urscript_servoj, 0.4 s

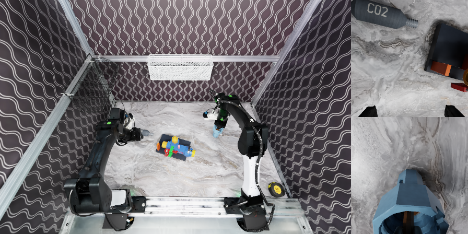R joints 11 128 119 -81 2 -55, 428 -226 110, 0 -3 -100, 91 -41 1, 9. L joints 3 78 69 -61 16 -4, 299 271 188, 35 -24 -91, 1 -97 26, 65. Camera -104 45 890, 62 1 -79, 1 -100 0
servoj([0.1896, 2.2418, 2.0741, -1.4079, 0.0397, -0.9626]) # right
rq_move(230) # right
servoj([0.0475, 1.3603, 1.2087, -1.0587, 0.2806, -0.0666]) # left
rq_move(78) # left

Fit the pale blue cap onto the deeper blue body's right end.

servoj([0.1810, 2.2876, 2.0497, -1.3955, 0.0363, -0.2452]) # right
rq_move(255) # right
rq_move(77) # left
